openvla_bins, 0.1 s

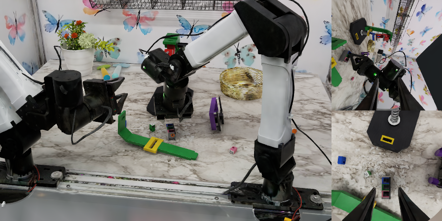R 16 23 1119, -6 52 85, 99 -5 10, 46. L -110 -54 964, 53 -41 75, -14 -91 -40, 35. Camera 617, 0 -88 -48

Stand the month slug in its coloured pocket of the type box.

128 128 128 127 129 129 127 128 128 128 128 128 128 99
